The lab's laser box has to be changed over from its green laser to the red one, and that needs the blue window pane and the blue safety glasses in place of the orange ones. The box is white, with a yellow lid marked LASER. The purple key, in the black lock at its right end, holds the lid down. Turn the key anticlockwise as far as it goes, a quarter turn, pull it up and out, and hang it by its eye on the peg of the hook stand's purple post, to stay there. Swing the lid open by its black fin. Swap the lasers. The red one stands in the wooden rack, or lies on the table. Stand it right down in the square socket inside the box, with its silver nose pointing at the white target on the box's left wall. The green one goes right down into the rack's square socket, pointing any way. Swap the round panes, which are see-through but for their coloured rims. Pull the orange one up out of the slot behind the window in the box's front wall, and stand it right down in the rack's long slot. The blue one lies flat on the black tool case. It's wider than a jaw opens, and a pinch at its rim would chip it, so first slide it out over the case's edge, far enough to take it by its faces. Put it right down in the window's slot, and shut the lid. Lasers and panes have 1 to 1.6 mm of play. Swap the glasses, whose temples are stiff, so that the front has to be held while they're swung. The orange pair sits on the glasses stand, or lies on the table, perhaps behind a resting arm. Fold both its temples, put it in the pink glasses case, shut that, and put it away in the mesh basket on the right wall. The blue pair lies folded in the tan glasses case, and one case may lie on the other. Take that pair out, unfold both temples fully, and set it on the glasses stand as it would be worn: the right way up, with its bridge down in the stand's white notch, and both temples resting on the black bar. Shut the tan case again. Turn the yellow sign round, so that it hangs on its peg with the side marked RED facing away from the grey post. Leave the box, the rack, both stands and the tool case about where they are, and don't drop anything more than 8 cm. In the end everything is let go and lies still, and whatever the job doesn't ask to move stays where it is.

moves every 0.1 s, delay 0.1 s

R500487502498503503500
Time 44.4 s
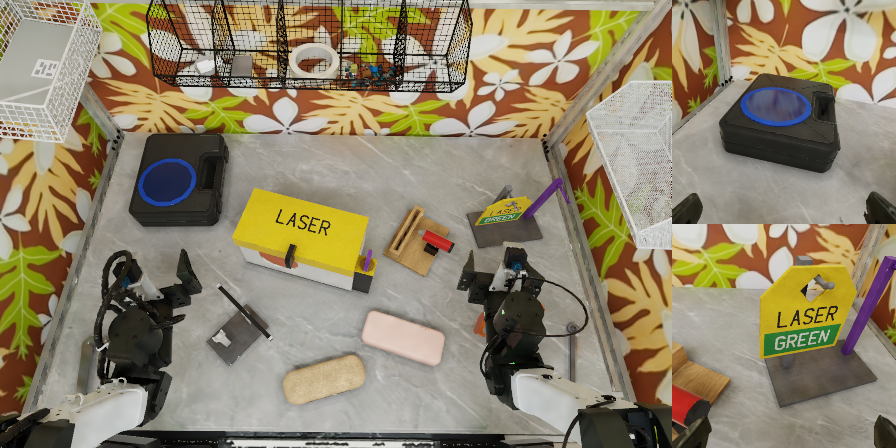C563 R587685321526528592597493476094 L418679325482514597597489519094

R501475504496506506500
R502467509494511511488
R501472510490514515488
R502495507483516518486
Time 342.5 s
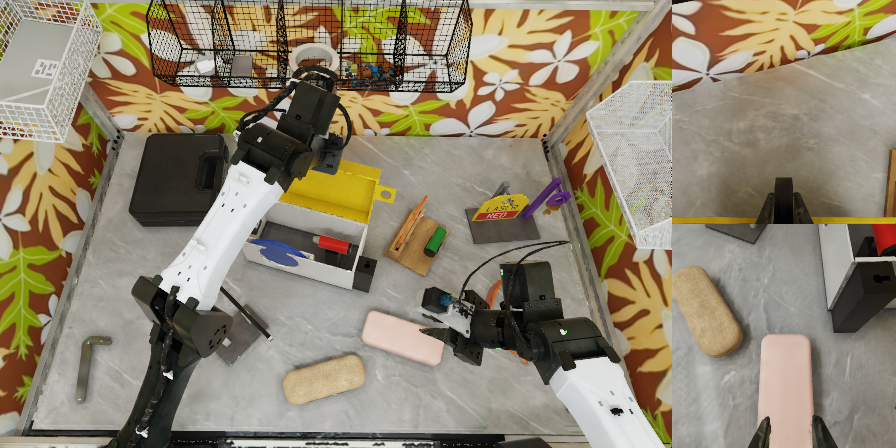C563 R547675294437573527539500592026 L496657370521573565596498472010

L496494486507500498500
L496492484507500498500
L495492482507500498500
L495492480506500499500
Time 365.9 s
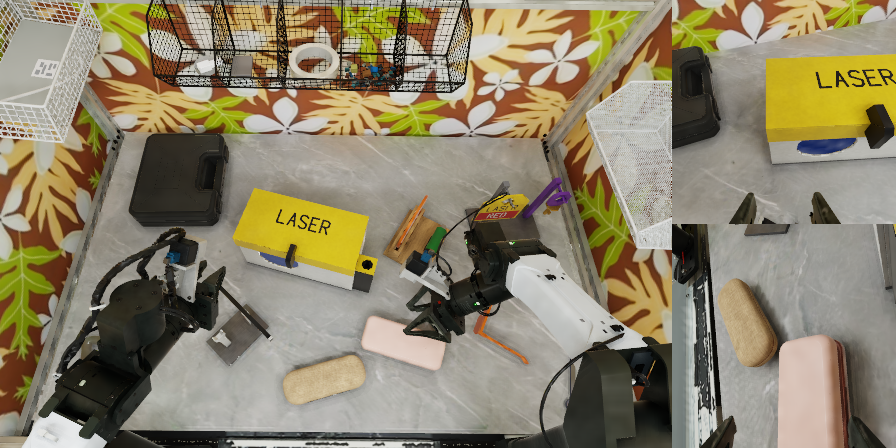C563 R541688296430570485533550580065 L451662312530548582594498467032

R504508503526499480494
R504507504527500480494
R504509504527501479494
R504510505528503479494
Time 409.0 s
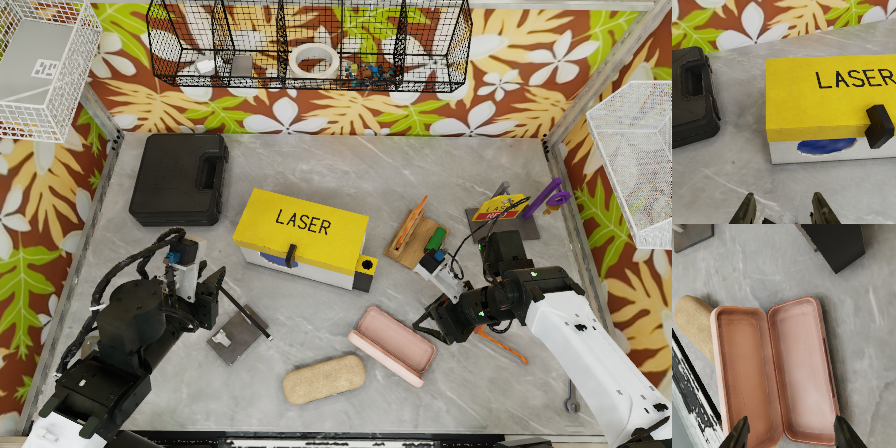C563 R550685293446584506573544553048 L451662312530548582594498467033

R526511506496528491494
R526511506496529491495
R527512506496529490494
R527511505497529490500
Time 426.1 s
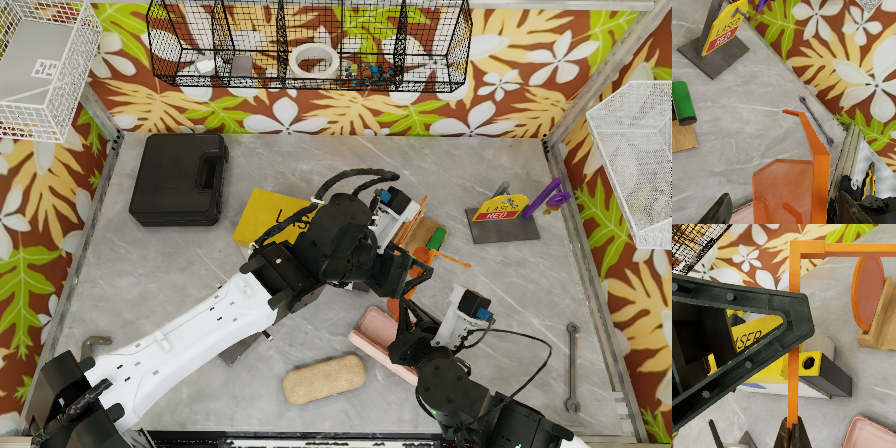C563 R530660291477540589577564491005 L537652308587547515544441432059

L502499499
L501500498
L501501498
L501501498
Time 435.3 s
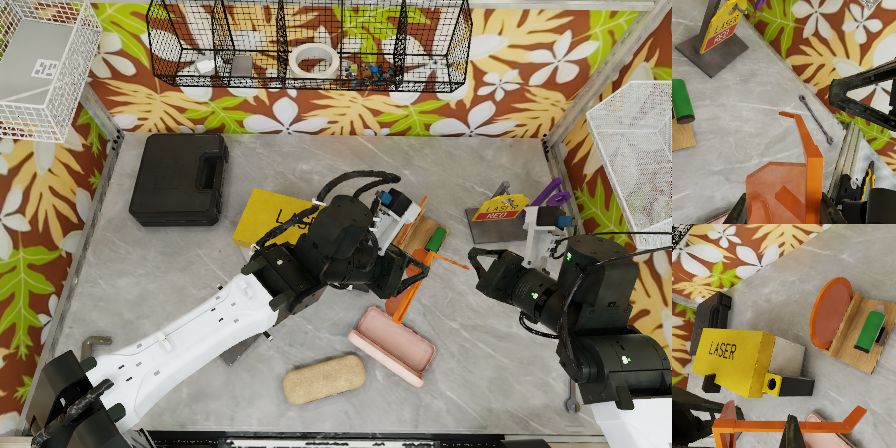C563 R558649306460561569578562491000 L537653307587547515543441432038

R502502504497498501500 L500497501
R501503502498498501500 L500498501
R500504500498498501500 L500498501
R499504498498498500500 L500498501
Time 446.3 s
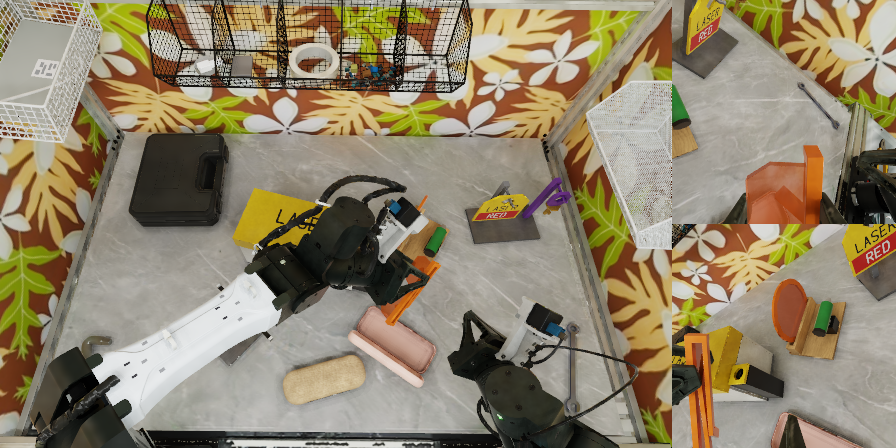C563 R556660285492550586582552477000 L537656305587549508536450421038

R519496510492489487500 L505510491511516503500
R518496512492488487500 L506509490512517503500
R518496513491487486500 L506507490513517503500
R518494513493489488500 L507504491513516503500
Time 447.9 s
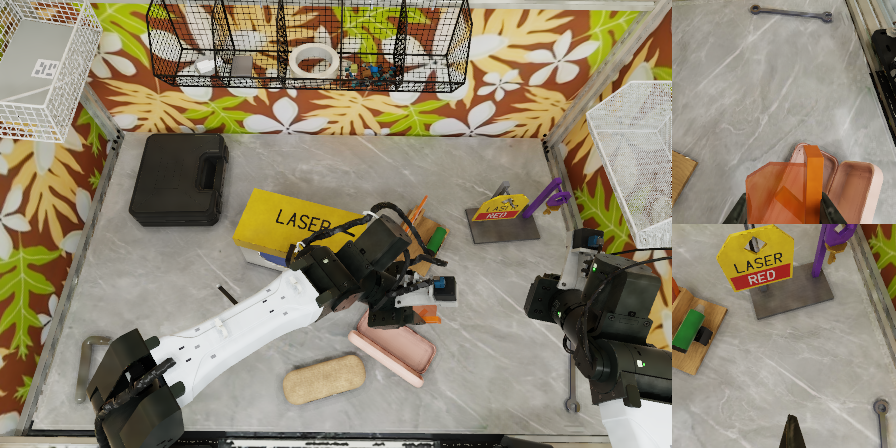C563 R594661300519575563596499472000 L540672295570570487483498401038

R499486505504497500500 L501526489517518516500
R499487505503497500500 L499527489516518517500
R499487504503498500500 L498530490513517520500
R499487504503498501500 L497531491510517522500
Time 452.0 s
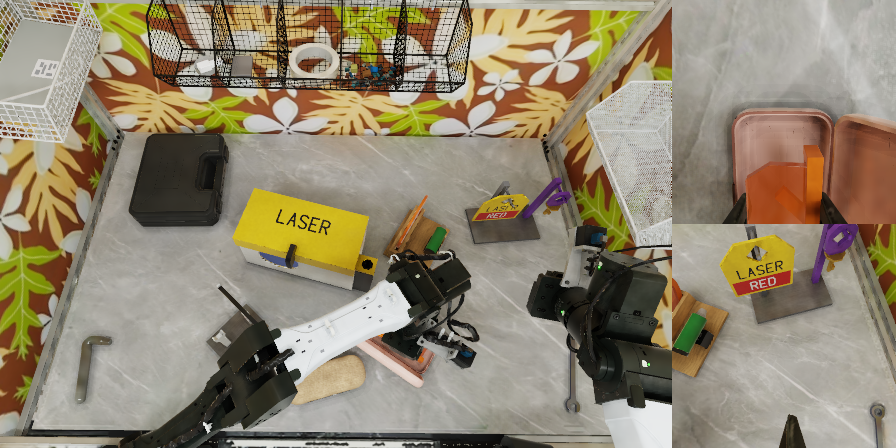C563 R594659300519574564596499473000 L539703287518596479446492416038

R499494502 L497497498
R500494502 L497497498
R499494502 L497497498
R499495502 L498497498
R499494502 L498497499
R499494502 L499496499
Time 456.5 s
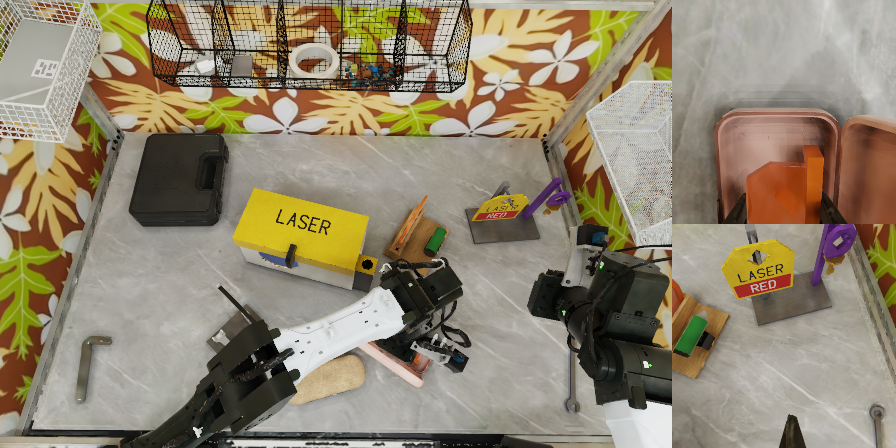C563 R594658301519574565596499473000 L538708287520596481445495417038

R499498501 L501502500
R500498501
R500498501
R499498501
R499498501 L501501500500500500514
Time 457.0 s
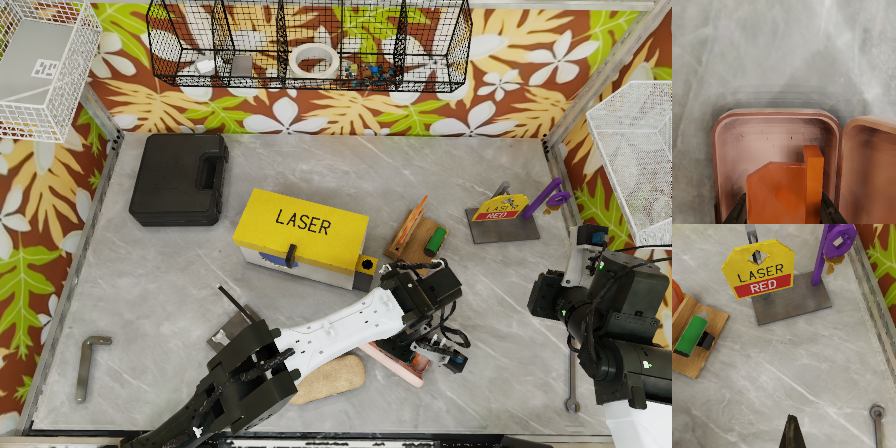C563 R594658301519574565596499473000 L538708287520596481445495417038

R499498501 L501501500500500500507
R500498501
R500498501
R500498501
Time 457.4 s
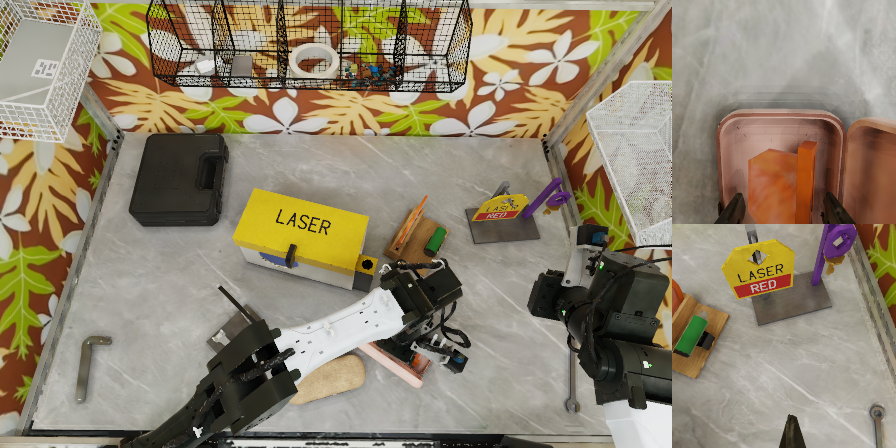C563 R594658301519574565596499473000 L538708287520596482445495417045

R499498501
R499498501
R499498501 L500493500
R500498501 L500486501
R500498501 L503474504
R500498501 L504465506
R500498501 L497461506500498501500
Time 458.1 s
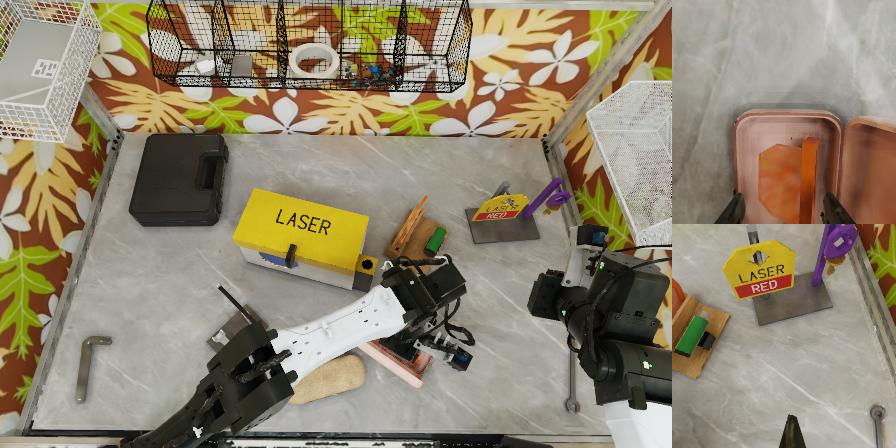C563 R594658301519574565596499473000 L540702288522596483445498417045

R500498501 L488467504498496503500
R500498501 L479481501496495506500
R500498501 L475476501497493505500
L473467506498489501500
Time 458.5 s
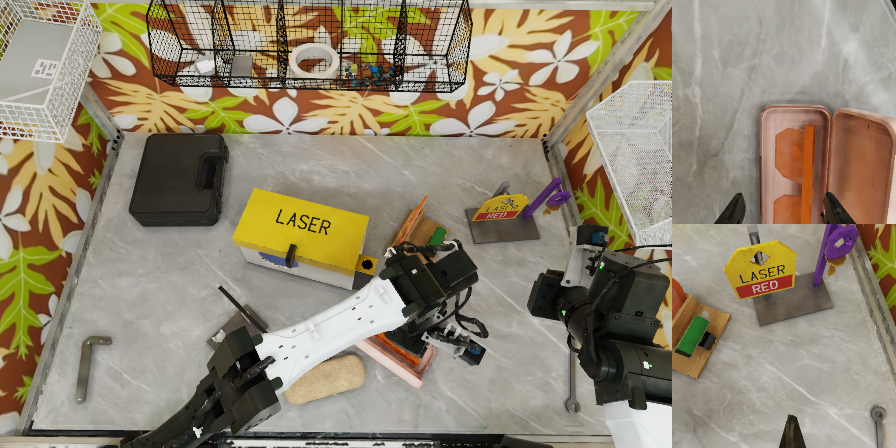C563 R594658301519573565596499473000 L540691289524596484445499416045

L470457509500486499500
L476467509500489498500
L472476510500486498500
L466487509499483498500
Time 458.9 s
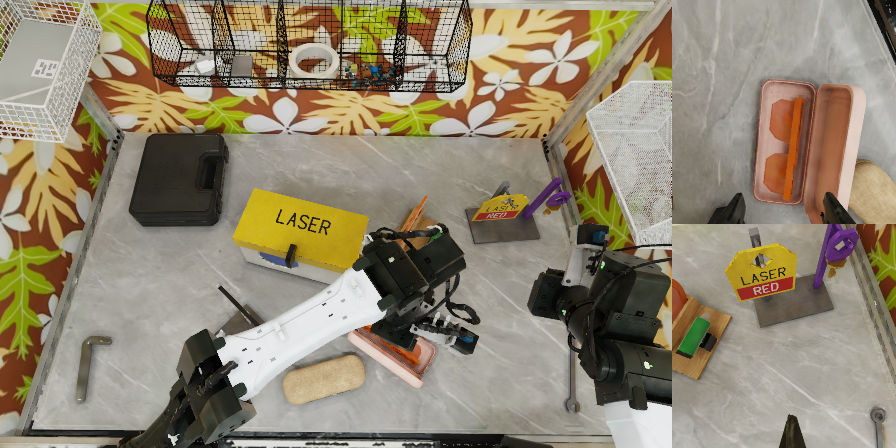C563 R594657301518573566597499474000 L532677290528595487454502411045

L466492510499482498500
R492503497499496500514 L468484516502480494500
R484506493498492500507 L470481519504479491500
R483508492498492500505 L474487516503481493500
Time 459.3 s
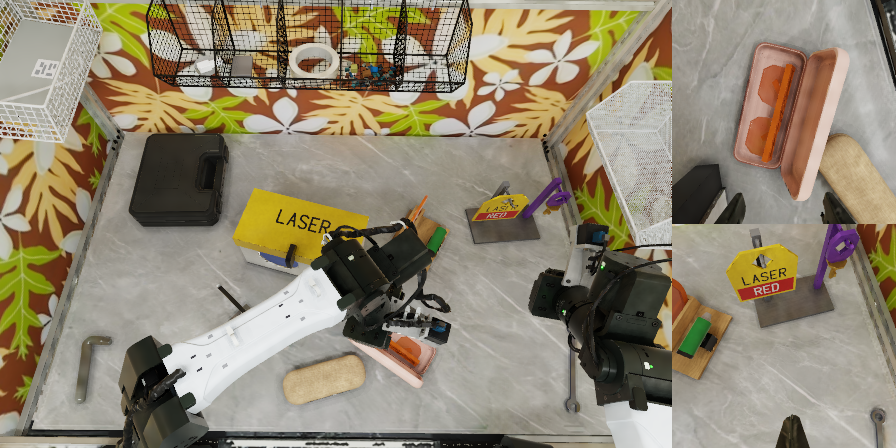C563 R594657301518573567597499475006 L520674290530595490467500406045

R474515486496487500500 L472487517503480493500
R467525481493483500507 L471488518503479492500
R469528481492484500507 L472492516502481494500
R466529479491483499511 L470489517503480493500
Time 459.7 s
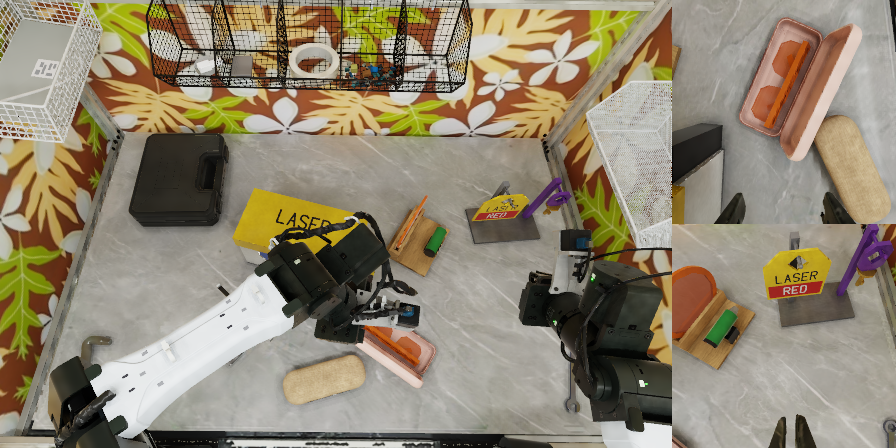C563 R587657300509571570599499488010 L510670292536593498485504401045

R464529478490482499508 L470488518503479493500
R469528479491485499500 L472493515502482494500
R469529478490484498508 L470492516502481494500
R468530476490483498508 L467493516503479493500
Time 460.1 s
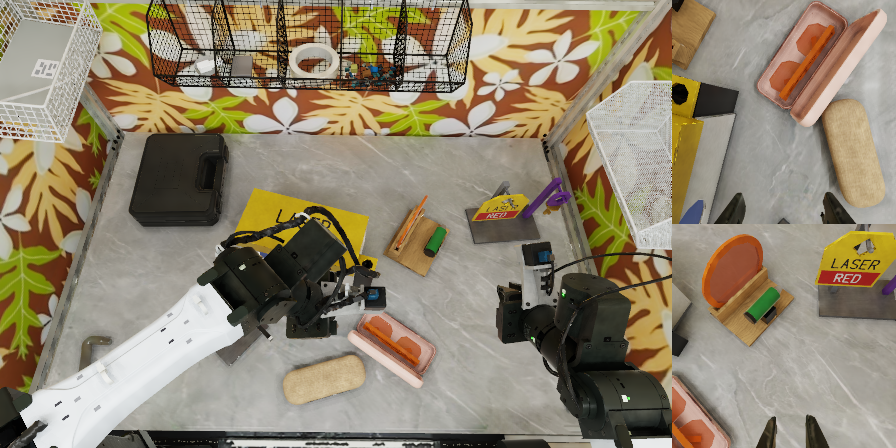C563 R577660297498573569600497506021 L499666295541591507503507400045

R472528478491485498505 L471496514502482494500
R471529477491485498508 L469494515502481494500
R469529477491484497507 L468493517503480493500
R472528479491485497500 L471497515502482494500
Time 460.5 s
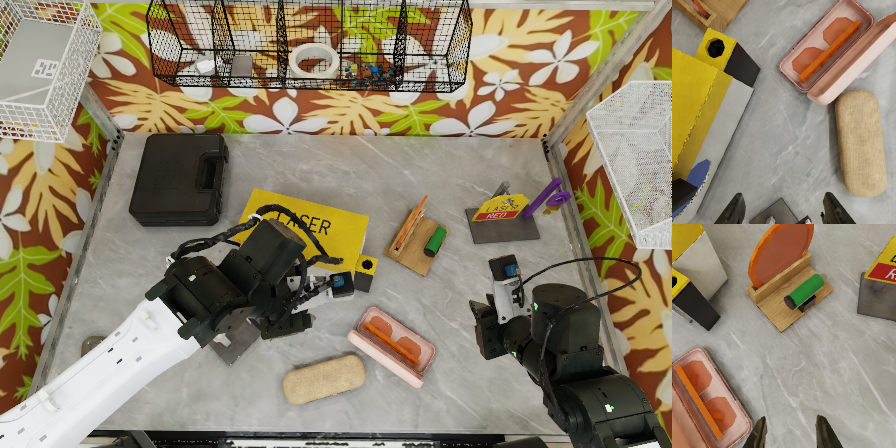C563 R567664293486575565597497524032 L489663297544588516520508402045

R473528478491485497506 L468496515502480494500
R472529477491484496506 L467495516503480493500
R475528479492486497500 L471497515502482495500
R473528479492485496500 L468496515502481494500
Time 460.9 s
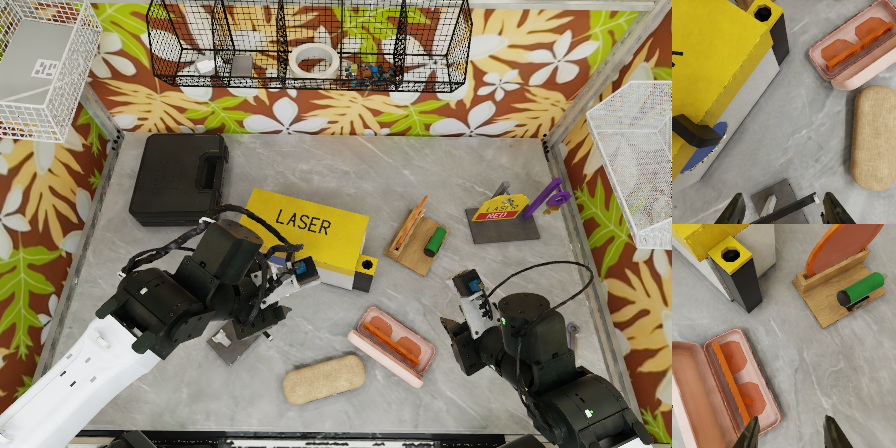C563 R556668289476577559591497542039 L478661299545585526538508408045

R471528480492485496500 L467495516503480494500
R474525482493486497500 L469499514502482494500
R474527482493486497506 L467497514502482494500
R472527481494485497506 L466496515502481493500
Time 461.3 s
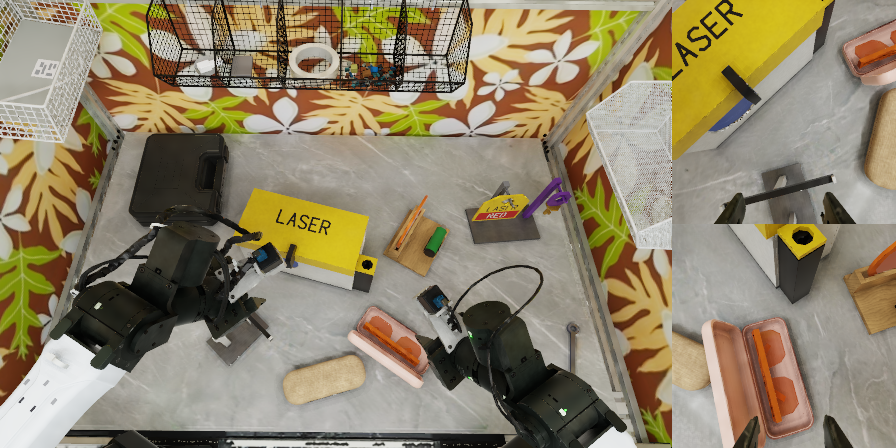C563 R546673286468581549582497558041 L467659302543582537556508417045

R473523482495485497500 L470498513502483494500
R472524482494485497500 L470497512502483493500
R471525481494484497500 L468497513502482492500
R474525482495485497500 L471498513502484493500
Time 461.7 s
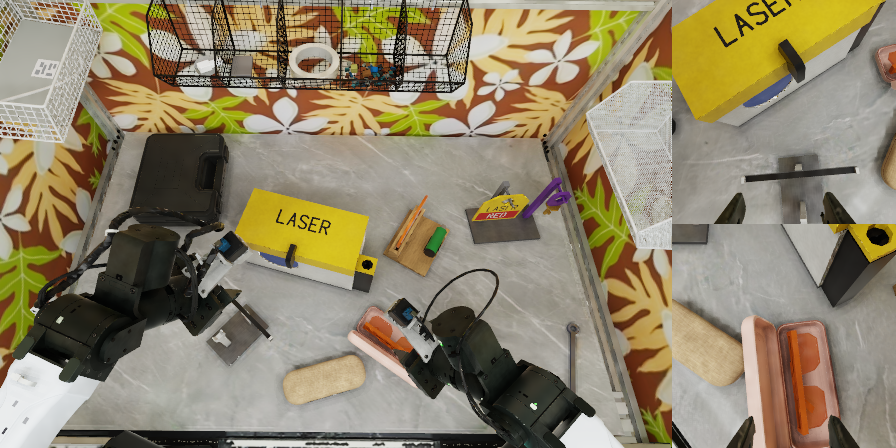C563 R537676283462582542572498570044 L457658304540580545569507428045

R483531486496489497500 L469497513502483492500
R492537490497494497500 L469496513503483492500
R497536491497496497500 L472497512502485493500
R499526493497497498500 L474497511502486493500
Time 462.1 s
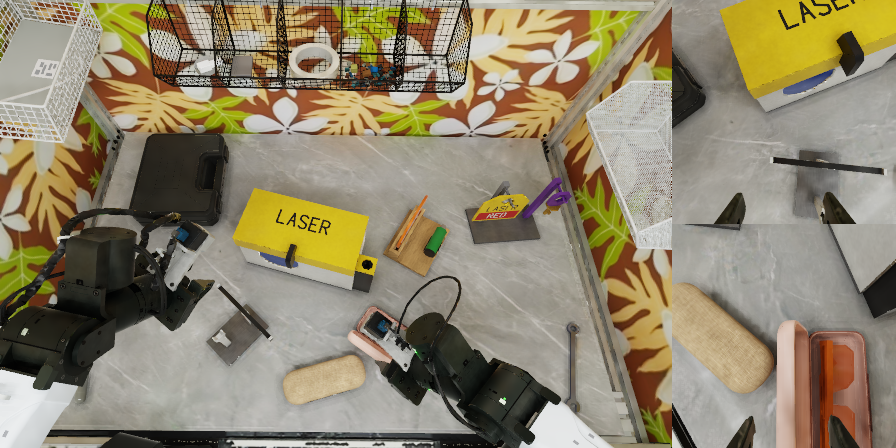C563 R531683280459584535564499577044 L445657306534577554581504442045

R500515496 L478497511502488493500
R500511496 L478498511502488494500
R503513494497499497500 L485499509502491495500
R504514493496500497500 L488499509502493495500
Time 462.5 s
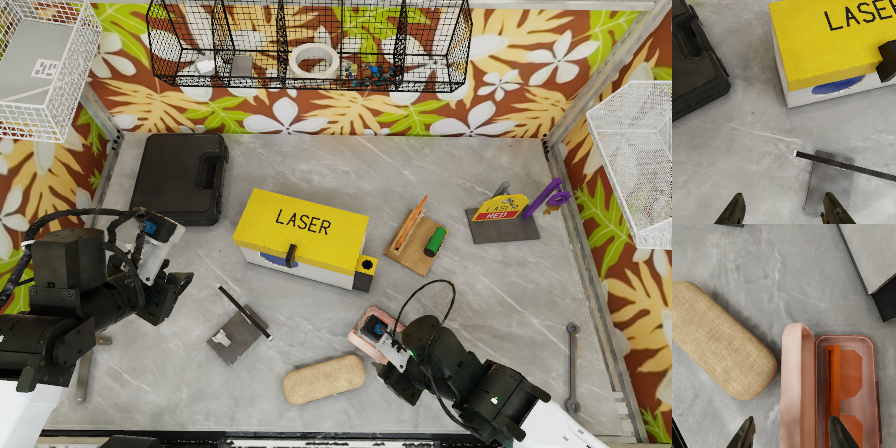C563 R529684281457583536562499578044 L438656308530575559588501453045

R505515493496500496500 L489499508502494495500
R505515493496500496500 L488499509502494496500
R505515493496500496500 L490499508502494496500
R505514493496500496500 L491500508502495496500
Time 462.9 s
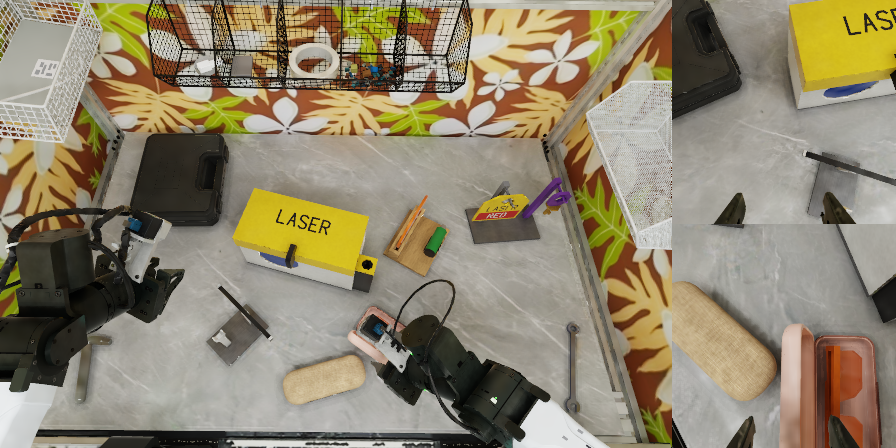C563 R529685281457583536562499578044 L434655309528574561591499459045

R505514493496500497500 L491500508503495496500
R505513493497500497500 L490499508503495496500
R505512494497500497500 L492499507502495497500
R504510494497500497500 L495499507502497497500
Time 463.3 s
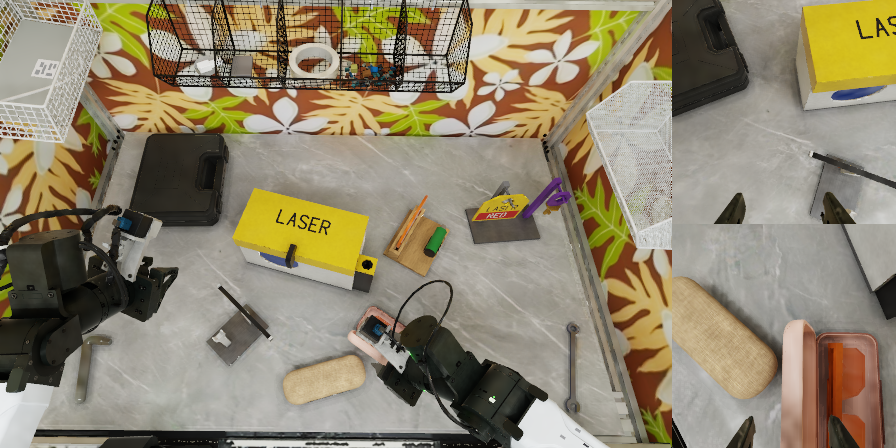C563 R530686281457584535562499578044 L432655309527573562593498463045

R504509495497500498500 L498499507502498498500
R504509495497500498500 L498500507502498498500
R504509495497500498500 L498500507502498498500
R504509495497500498500 L498500507502498498500
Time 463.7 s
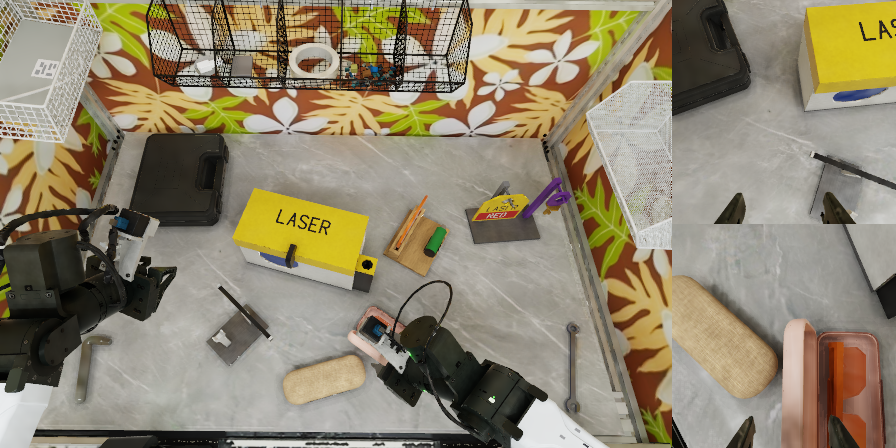C563 R530686280457584535562499578044 L432655309527573563593497464045

R504509495497500498500 L498500507
R504508495498500498500 L498500506
R503507496 L498500506
R502504498 L498500506
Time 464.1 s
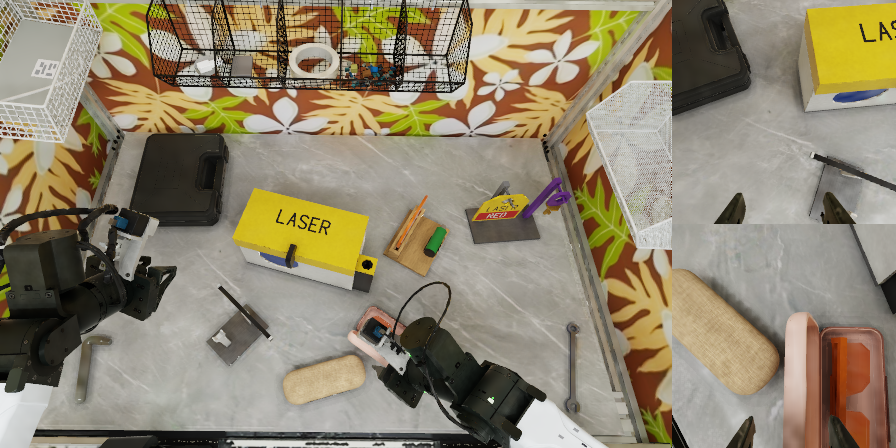C563 R530687280458584534562500578044 L432655309527573563593497464045

R501502499 L498500506
L498500506
L498501506
L498501504
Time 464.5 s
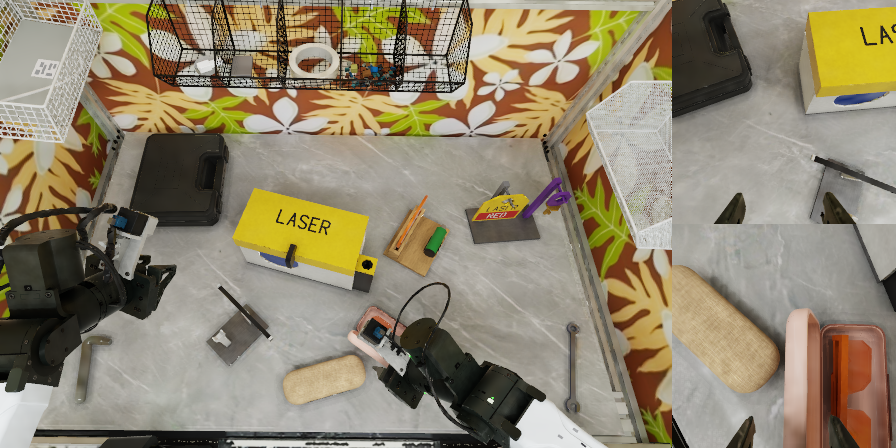C563 R530688279458585533562500578044 L432655310527572564593497465045

L499501503
L500501502
L500502502
L500502501
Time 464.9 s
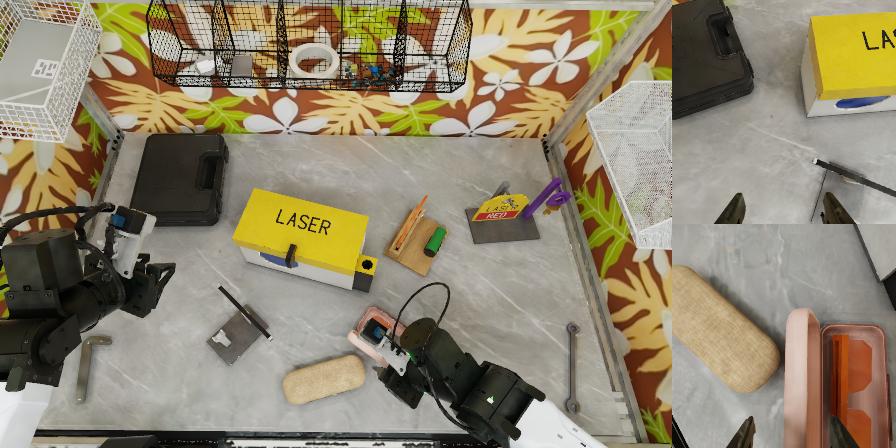C563 R530688279459585533562500578044 L431654310527571565594497465045

L500502501
L500502501
L500502501
L500502501
L500502501
L500502501
R501507501498502500500 L499502501
R501513502497504502500 L499502501
R500517502498504502500
R498514504500503503500
R495508506501502504500
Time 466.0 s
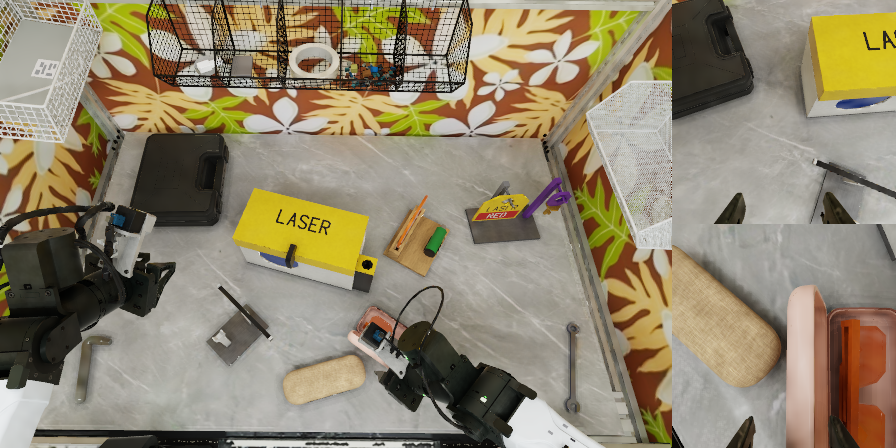C563 R532694278461587530563501577044 L431655311527571565594496465045

R494502507502502504500
R494501506502502504500
R495502506502501504500
R497504506501501503500
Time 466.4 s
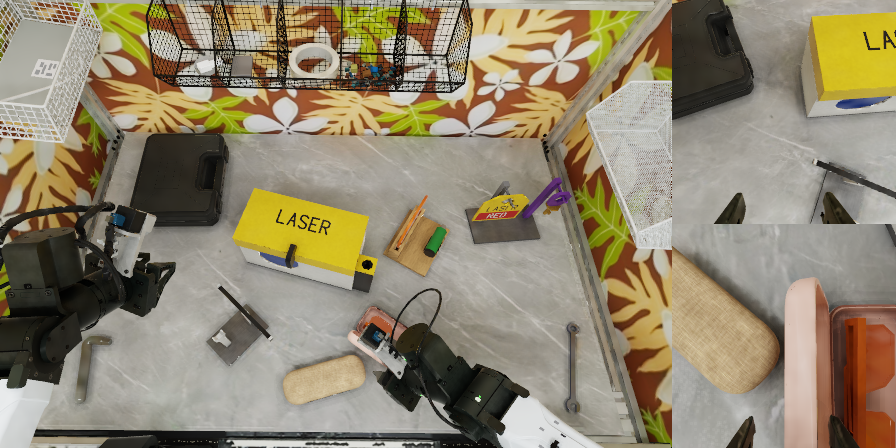C563 R531696278460586531564502577044 L431655311527572564594496465045

R497505505501501503500
R496504505502501503500
R496502504502501503500
R496499505501501503500
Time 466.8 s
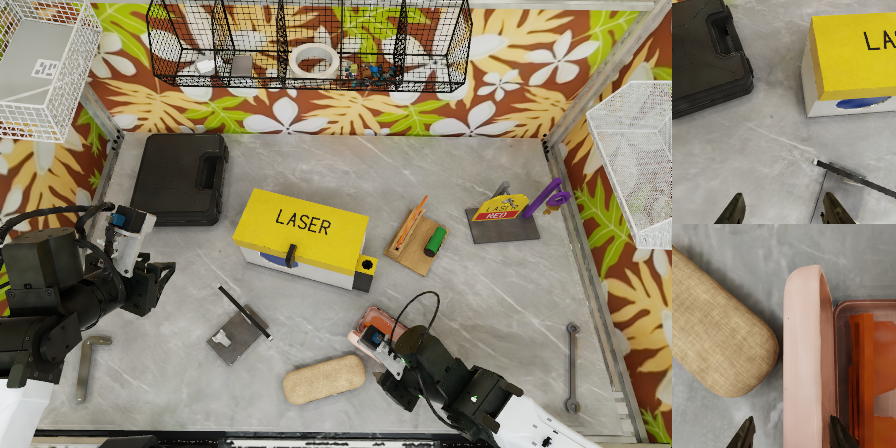C563 R531700278460586531564502577044 L431655311527572564594496465045

R496496506501501503500
R497496505501501503500
R496495504501501503500
R496495504501501503500
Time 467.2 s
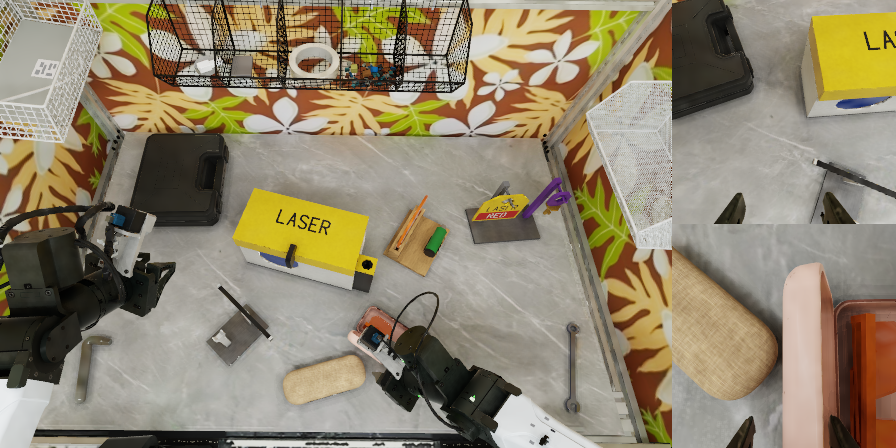C563 R531700278460586531564502577044 L431655311527572564594496465045

R497496504
R497496504
R497496504
R497496504
R498496504
R498496504
R497496504
R497496503
R497496503
R497496504
R498496504
R498496504
R497496503
R497496503
R497496504
R498496504
R498496504
R497496503
R497496504
R498496503
R498496504
R497496503
R497496503
R498496503
R498496504
R498496504
R498496503
R498496503
R497496503
R497496503
R498496503
R498496504
R498496504501501502495
R498496503501500502495
R498496504501500502494
R498496504501501502494
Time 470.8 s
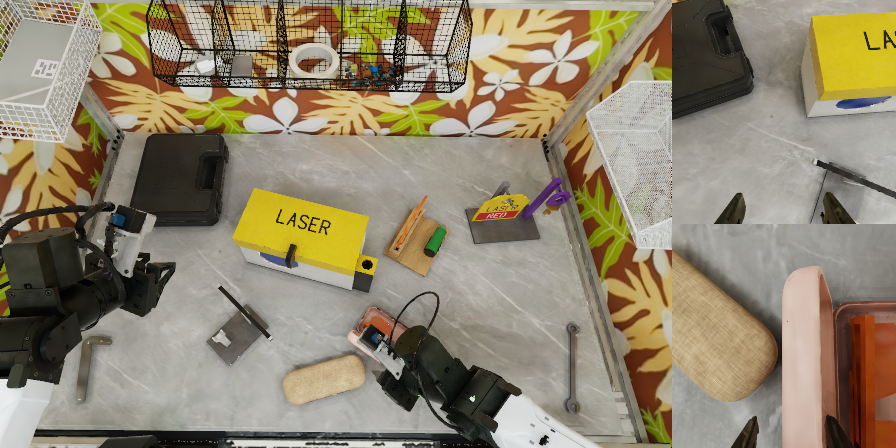C563 R531700278460586531564502577039 L431655311527572564594496465045

R497496503501500502494
R498496503501500502494
R498496504501501502494
R498496504501501502494
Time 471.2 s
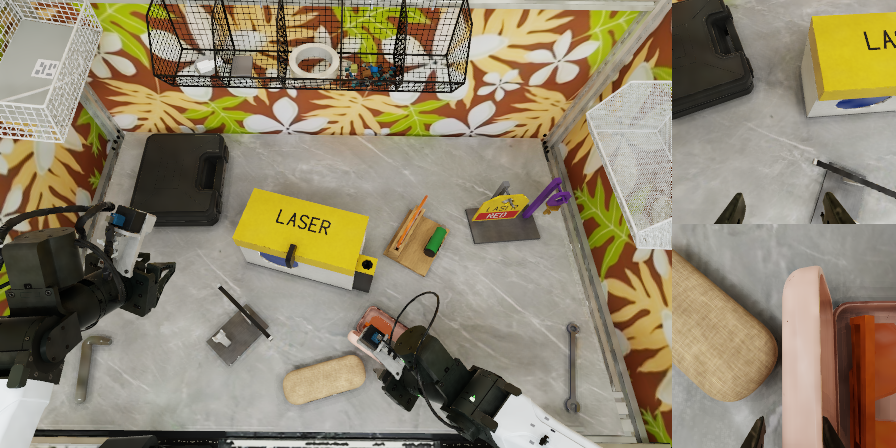C563 R531700278460586531564502577031 L431655311527572564594496465045

R498496504501500502494
R498496504501501502494
R498496504501500502494
R498496503501500502494
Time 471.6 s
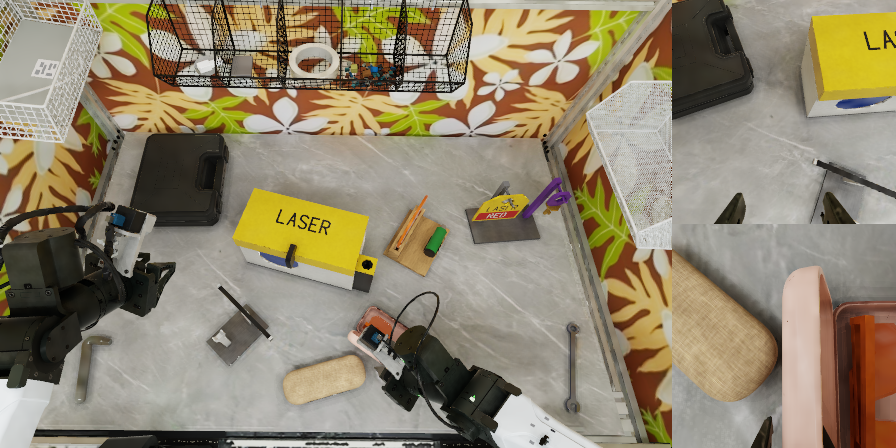C563 R531700278460586531564502577022 L431655311527572564594496465045

R498496503501500502494
R498496503501500502494
R498496503501500502494
R498496503501500502495
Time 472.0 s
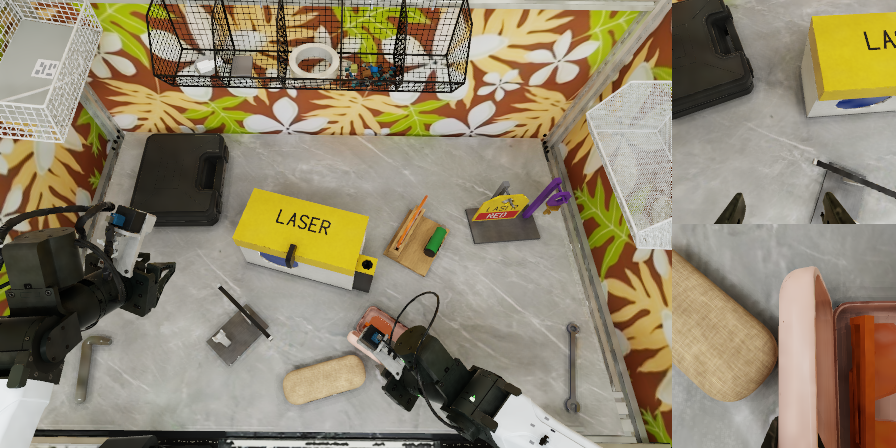C563 R531700278460586531564502577014 L431655311527572564594496465045

R498496503501500502495
R497496503501500502495
R497497503501500502495
R497497503501500502507
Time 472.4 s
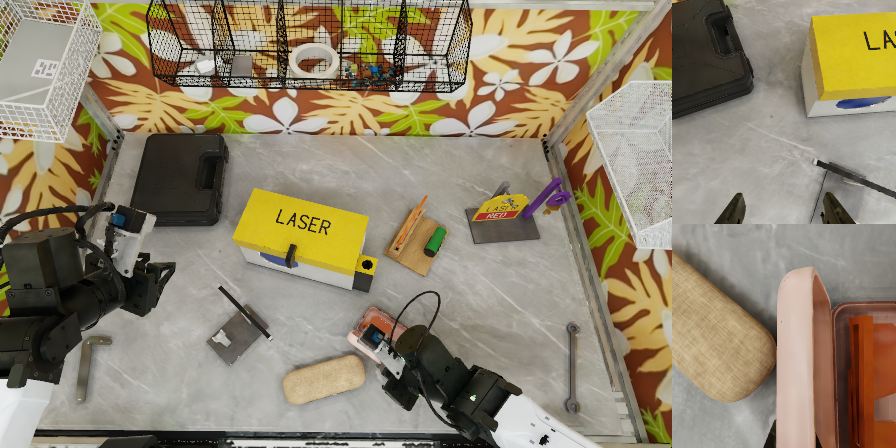C563 R531700278460586531564502577013 L431655311527572564594496465045

R497497502
R497497502
R498497502
R497497502
R497497502
R497497502
R497497502
R497497502
R497497502
R497497502
R498497502
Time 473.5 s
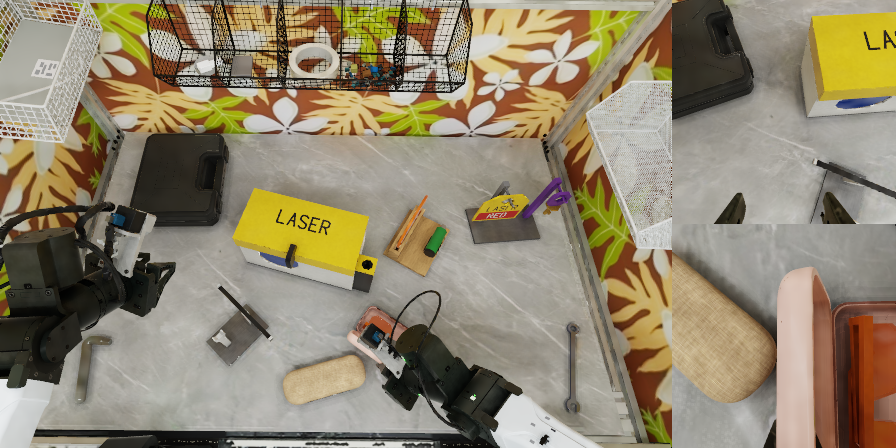C563 R531699279459586531564503576013 L431655311527572564594496465045

R499498502
R499498501
R499498501
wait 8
R500499501
R500500500
hold
hold
hold
hold
hold
hold
R501500501496500502500
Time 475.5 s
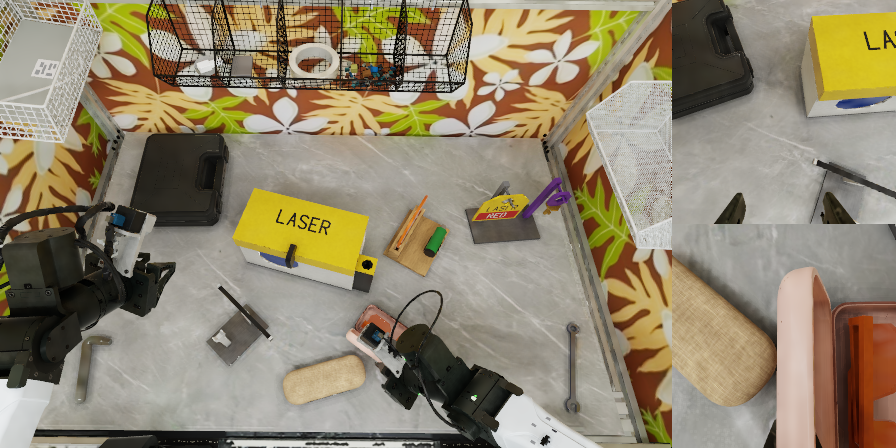C563 R530699279458585532564503577013 L431655311527572564594496465045

R502499502493500504500
R503498503488500508500
R501497502484499510500
R499496500481497512500
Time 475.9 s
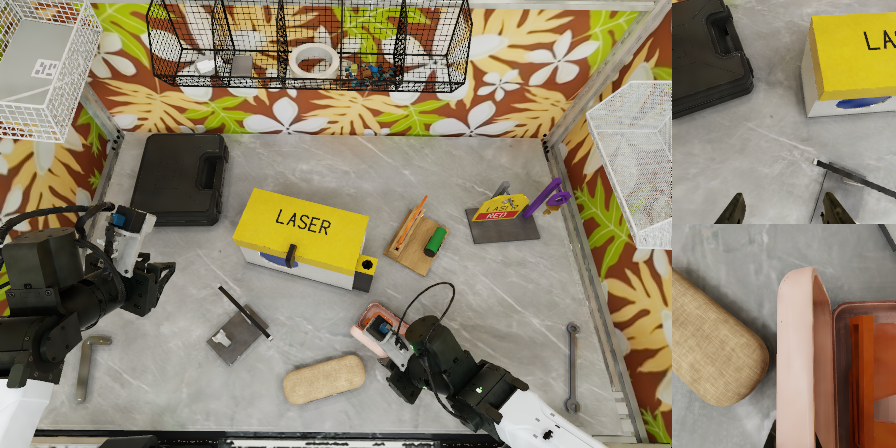C563 R532699281454584529567511574013 L431655311527572564594496465045

R498496497480495513500
R498496495479494514500
R498496493479493514500
R498496493479493514500
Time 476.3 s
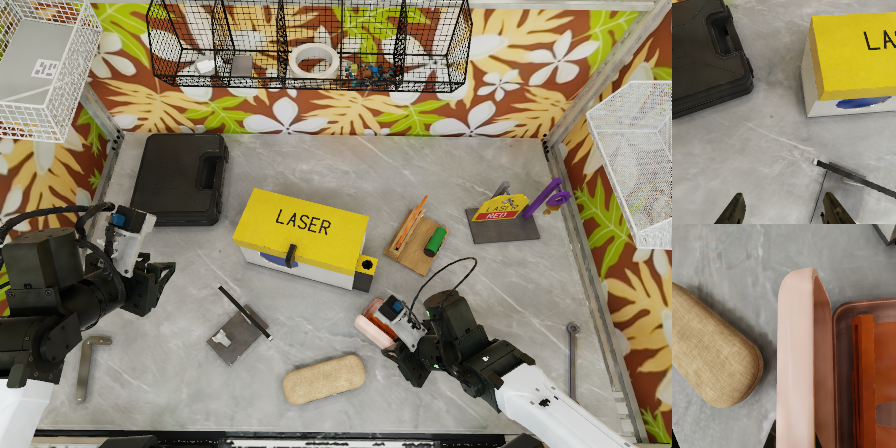C563 R533699284444581516565532569013 L431655311527572564594496465045

R498496492479493515500
R499496492478494515500
R499497492478494516500
R499497492478494516500
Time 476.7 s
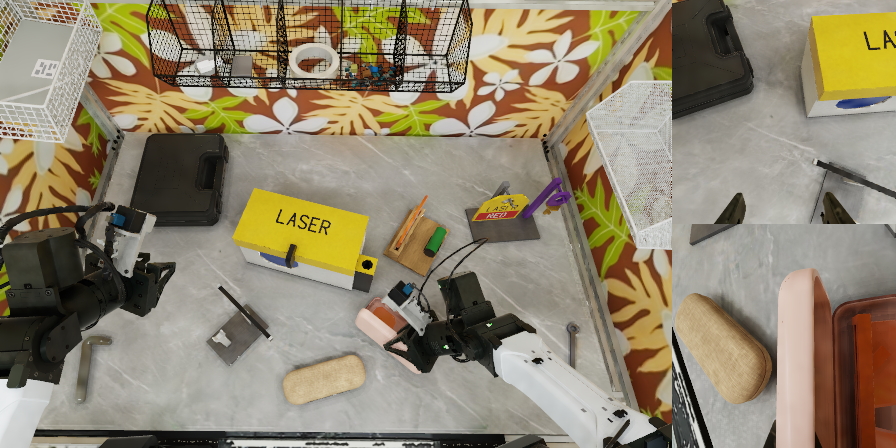C563 R534699285433574501559552561013 L431655311527572564594496465045

R500497492479494516500
R500498491482495514500
R500498489484495511500
R499499488489496508500
